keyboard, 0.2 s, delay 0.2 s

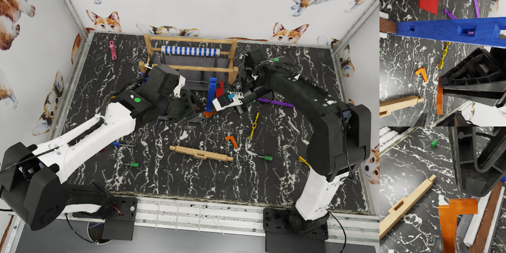R 85 651 335, -78 58 -23, -43 -23 87, 11. L 33 616 322, 73 65 22, 64 -76 11, 26. Camera 801, 1 92 40, 100 -1 0

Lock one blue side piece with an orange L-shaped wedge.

R> x11 L> d4 f4 e1
